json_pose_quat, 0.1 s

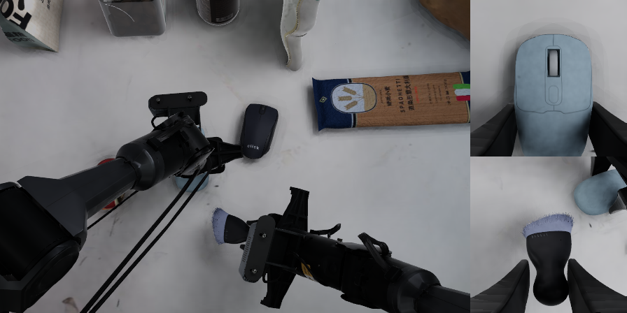R 190 -32 80, 33 58 -74, 94 -23 23, 28. L 321 70 24, 20 3 -98, 12 -99 0, 55. Camera 20 -10 987, 31 1 -95, 3 -100 0
{"right": {"position": [0.190, -0.032, 0.080], "rotation": [0.124, -0.709, -0.607, -0.336], "gripper": 0.028}, "left": {"position": [0.321, 0.070, 0.024], "rotation": [0.007, -0.993, -0.058, -0.103], "gripper": 0.055}}

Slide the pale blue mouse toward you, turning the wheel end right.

{"right": {"rotation": [0.124, -0.708, -0.608, -0.336], "gripper": 0.000}, "left": {"position": [0.281, 0.073, 0.023], "rotation": [0.012, -0.993, -0.060, -0.098], "gripper": 0.046}}
